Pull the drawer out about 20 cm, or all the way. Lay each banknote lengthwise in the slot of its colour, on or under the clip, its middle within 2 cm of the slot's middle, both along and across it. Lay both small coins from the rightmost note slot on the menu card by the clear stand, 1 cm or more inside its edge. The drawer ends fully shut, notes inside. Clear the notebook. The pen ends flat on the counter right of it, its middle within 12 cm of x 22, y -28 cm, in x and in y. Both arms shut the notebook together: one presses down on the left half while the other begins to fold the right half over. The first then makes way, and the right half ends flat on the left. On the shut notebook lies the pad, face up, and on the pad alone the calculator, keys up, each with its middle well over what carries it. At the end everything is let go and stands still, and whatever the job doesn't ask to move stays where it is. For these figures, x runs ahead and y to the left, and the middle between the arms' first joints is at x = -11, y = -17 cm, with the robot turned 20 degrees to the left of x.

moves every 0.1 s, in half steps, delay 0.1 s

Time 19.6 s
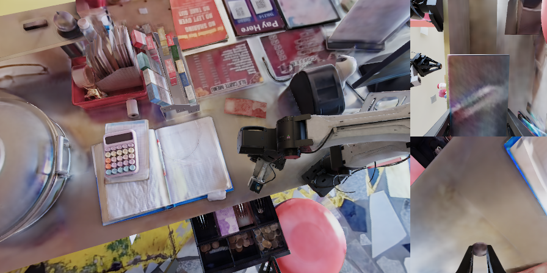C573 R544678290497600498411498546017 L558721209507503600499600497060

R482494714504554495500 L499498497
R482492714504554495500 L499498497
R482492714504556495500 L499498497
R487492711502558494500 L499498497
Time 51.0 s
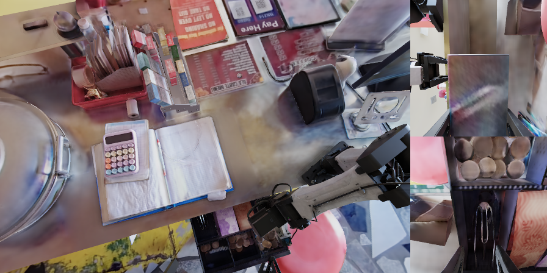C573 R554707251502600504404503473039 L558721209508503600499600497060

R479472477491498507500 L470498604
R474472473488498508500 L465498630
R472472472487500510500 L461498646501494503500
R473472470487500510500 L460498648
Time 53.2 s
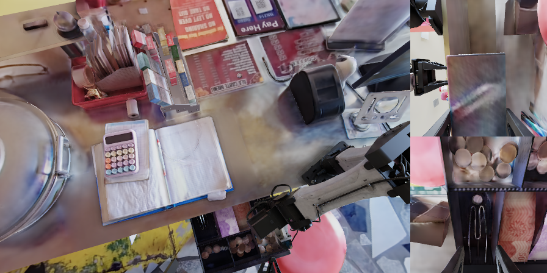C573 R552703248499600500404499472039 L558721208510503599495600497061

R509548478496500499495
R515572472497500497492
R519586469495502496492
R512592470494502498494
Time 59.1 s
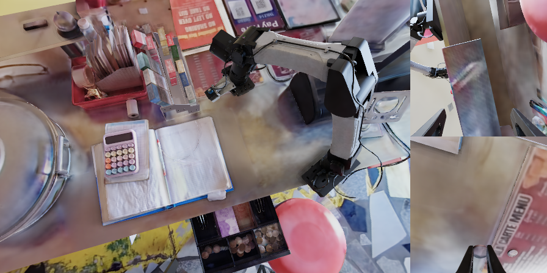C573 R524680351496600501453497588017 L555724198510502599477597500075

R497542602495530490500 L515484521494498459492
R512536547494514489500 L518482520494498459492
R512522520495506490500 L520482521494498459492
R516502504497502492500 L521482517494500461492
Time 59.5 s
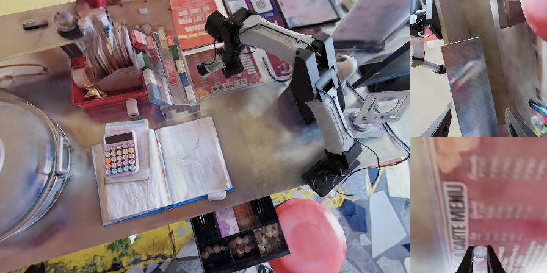C573 R521687369498600500468499595017 L554724198510502599478598500063

R512490507 L520482514494500466492
R512490509 L519486512495502474492
R510494506 L516492504496502483492
R511498504 L509500499498502493492
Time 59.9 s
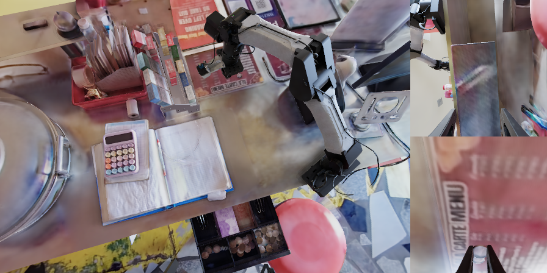C573 R521687369499600500469500595017 L556721200509503600493600498052

R511498504 L503504499500502500492
R511498504 L498506499500502506492
R507498503 L496506499500500506492
R505498504 L494506498501500509492
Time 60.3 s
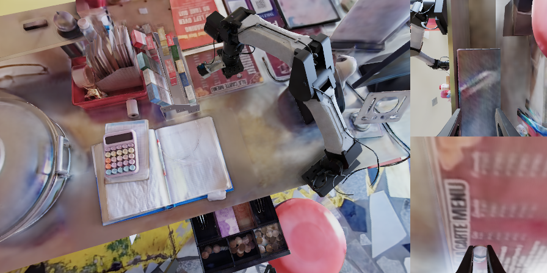C573 R522687369500600499469501595017 L557721200510503599497600497040

R503498503 L494506500502500507492
R503500503 L496504499500500504492
L496504500500500504492
L496504499501500503492
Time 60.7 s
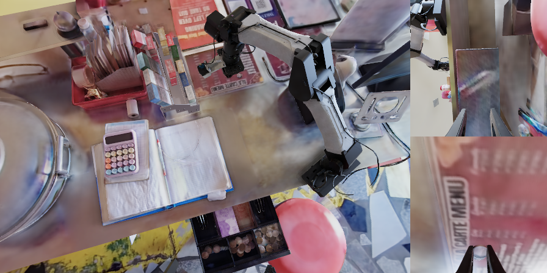C573 R522687369501600500469501595017 L557721200510503599495600497028

L496504500501500503492
L496504500501500503492
L494506500500500500492
L494508500499500502492
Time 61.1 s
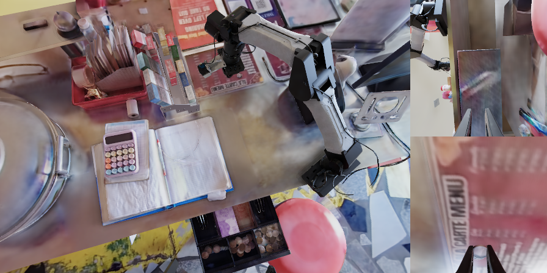C573 R522687370501600500469501595017 L558720200510503599495600498016

L491510501499500502494
L493510502499498502495
L496508500499500502495
L498504499500500500495
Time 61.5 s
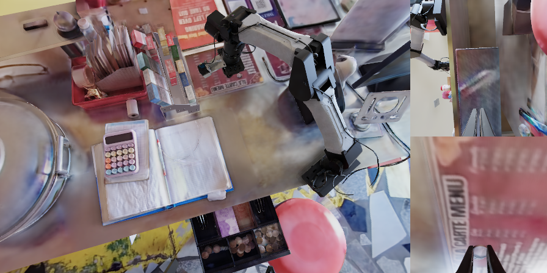C573 R522687370501600500469501595017 L557721200510503599494600497003

hold
hold
hold
R498504499500500500490 L499500504
R500506500 L498500506498500499500
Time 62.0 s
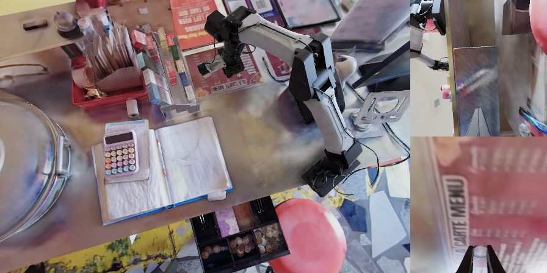C573 R522687370501600500469501595017 L557721200510503599494600497000

R500522500 L492500525492498499500
R500536500 L487500544484498496500
R501540498 L480492585484498496500
R498534499 L479480614487498490500
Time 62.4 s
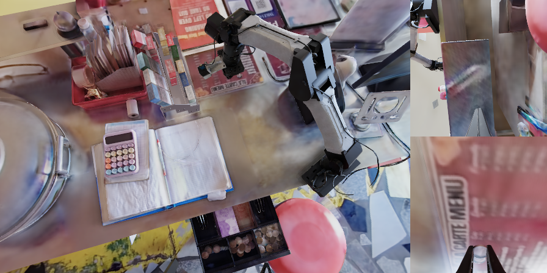C573 R523689369501600499469501595017 L554724203510507599493600494000

R494520504501500503517 L478480640491498490500
R494510504503500503517 L471478664497498492500
R497504503502500501513 L468478676
R498502499 L465482673
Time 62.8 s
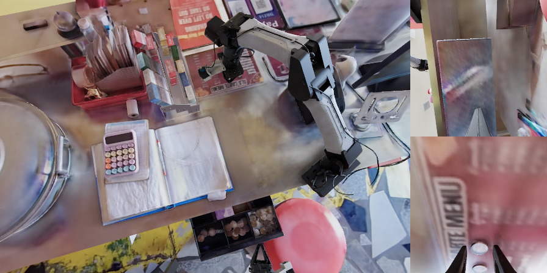C573 R523692369501600499469501595033 L549723222508513599495599487000

R500474496 L465488662
R500448494 L467488657505504498500
R515426456500504504500 L471488641504504500500
R527414420501508509500 L474490627504504500500
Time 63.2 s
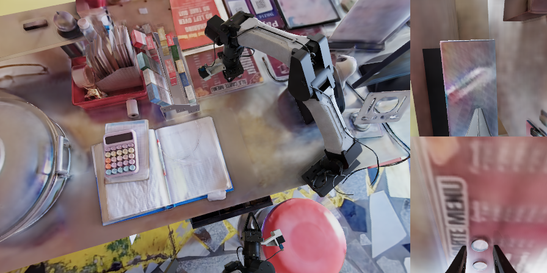C573 R523690369502600499469501595033 L543723247507514599497599486000

R547416362499516513500 L483490600504506500500
R536410336505520526500 L489490579504506500500
R513422329507522533506 L496492550504506500500
R493438336507524537506 L501492530504504500500
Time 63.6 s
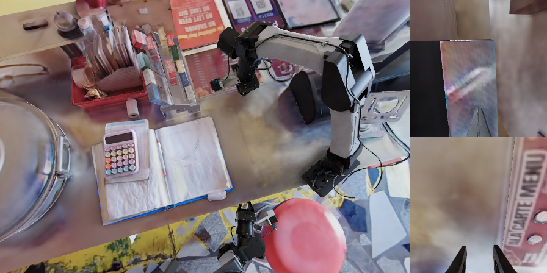C573 R535681346503600495475506597034 L539723262507515599497599486000

R446458363505524536506 L505492493
R413470376502524535500 L506492464
R356476401499522536505 L498480426501500492514
R325480415497520535500 L490466398498498484506
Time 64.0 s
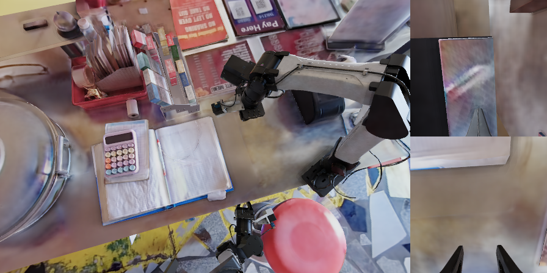C573 R529676322491600497480501598041 L537724261507515599495599485001

R298480428495520535500 L478410397490492460511
R283484435495518535500 L471348420484484431505
R288486437494516532505 L460310442478474412517
R295484436494514532505 L452312447474470402512
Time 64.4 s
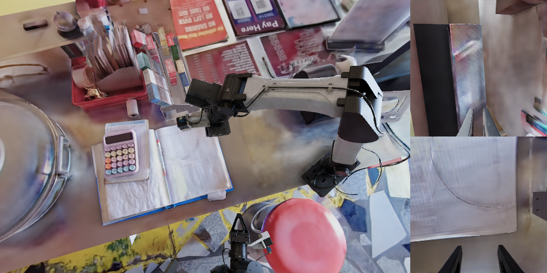C573 R500675309479598497484499599045 L531716242509525596504597474015

R315488446495514528500 L433344440467472412518
R332496457494512526500 L415378431462478425512
R363504471495510519500 L397396434463486447510
R386510479494508515500 L386402441464490460500
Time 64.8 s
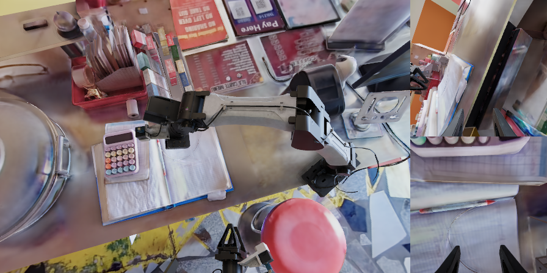C573 R469676301465594497487499599048 L520685234509533594550580467036

R422508485496506509500 L361410455472498485500
R446502485497504507500 L341416466477502504500
R476496484 L340436475481508521500
R488490487 L357448475482514530500
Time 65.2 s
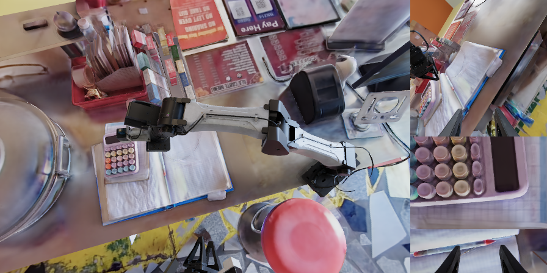C573 R456680300461592497490499600048 L498665229511540591564567463039

R495488490 L401476474483518532500
R491486490 L433500474483518532500
R488486491 L472522478483518528500
R488486491500500506500 L491524484488516521500
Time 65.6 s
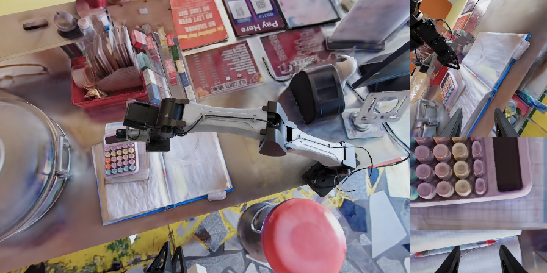C573 R457680300462592497491500600048 L480655227509543590560570460039

R488486493500500506500 L499516491492512514500
R490488494 L501506496497508507500
R491488496 L501500498500506504500
R492492499
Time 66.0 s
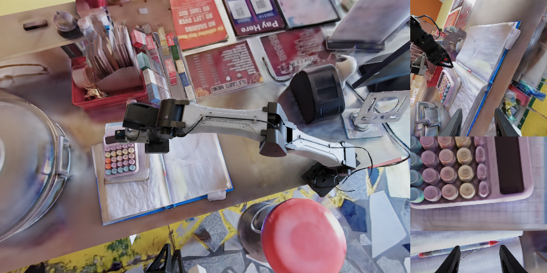C573 R456679299461592496491500600048 L480659225510549587553571454039

R493494502
R496494500 L502496501
hold
R502504501
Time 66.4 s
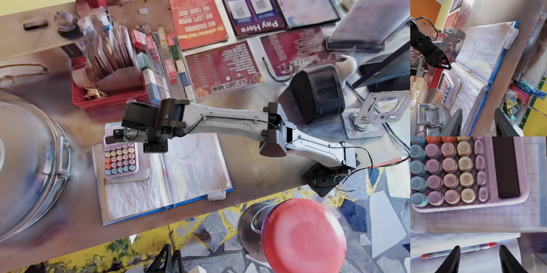C573 R455678299459591497491500600048 L480659225511549587551572453039

R502506501
R503506499
R503506499
R503506499
R502506501
R503504499
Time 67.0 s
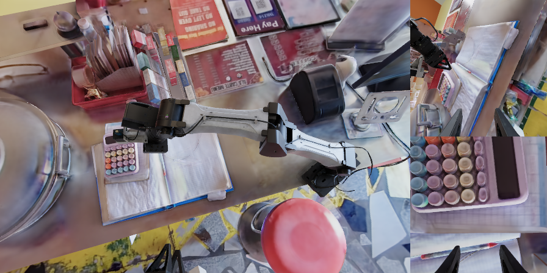C573 R455678299459591497491499600048 L480659225511549587551572453039

R503504499
R502506501
R502504501
R502506501499500504500
R502506501498500510500
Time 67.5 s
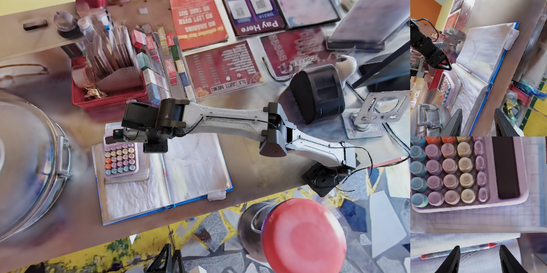C573 R455678299459591497491500600048 L480658225511548587551572453039

R502498501498500527500
R483454504499502553500
R476446506498502572500
R453438510497502591500
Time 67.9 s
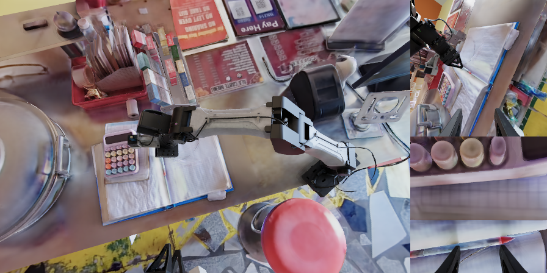C573 R462688297458591494491502600048 L480658225511548587551572453039

R442432512496502593500 L498500499
R444434513496502588500
R444444513497502568500 L477500508499500502500
R446454511500502549500 L459498516500502504500
